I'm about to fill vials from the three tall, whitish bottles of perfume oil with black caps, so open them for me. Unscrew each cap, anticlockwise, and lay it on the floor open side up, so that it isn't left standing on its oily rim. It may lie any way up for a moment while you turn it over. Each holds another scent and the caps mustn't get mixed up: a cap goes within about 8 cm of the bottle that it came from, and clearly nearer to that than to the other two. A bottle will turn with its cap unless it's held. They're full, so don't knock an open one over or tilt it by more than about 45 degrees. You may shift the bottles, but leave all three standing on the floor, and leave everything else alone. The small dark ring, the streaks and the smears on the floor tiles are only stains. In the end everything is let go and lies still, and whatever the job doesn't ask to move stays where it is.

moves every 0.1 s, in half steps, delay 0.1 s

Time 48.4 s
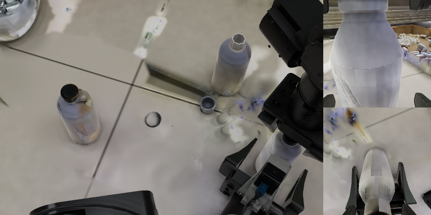C566 R548655305501600498576498435053 L549676306560504580580500440090

R500500500500500500460 L498502500500500500460
R500500500500500500470 L498502500500500500460
R500500500500500500475 L502502496500500500460
R500500500500500500475 L500502496500500500460
R500500500500500500475 L502502496500500500460
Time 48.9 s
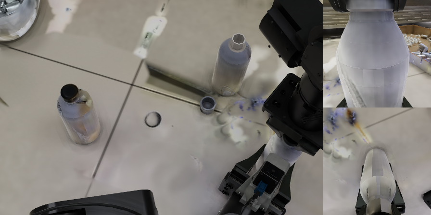C566 R548655305501600498576498435026 L549676307559504581581500441049

L502500496500500500460
hold
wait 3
R502500500500454500490
R502498500500408500490
R500498500500368500490
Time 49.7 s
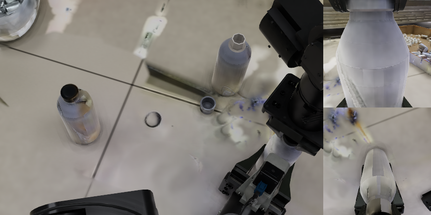C566 R548655305501600498581498442026 L549676307559504581581500441048

R500498500500346500490
R500496500500338500490
R500496500500334500490
R500494500500332500490
R500494500500330500490
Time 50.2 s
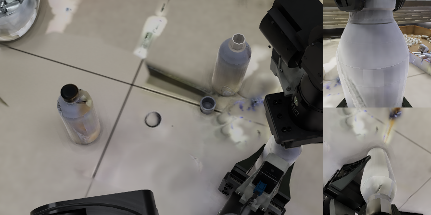C566 R548655305502600499596499527026 L549676307559504581581500441048

R500494500500330500490
R498494500498330500490
R496486500498376500490
R496478500496422500490
R494466503496460502490
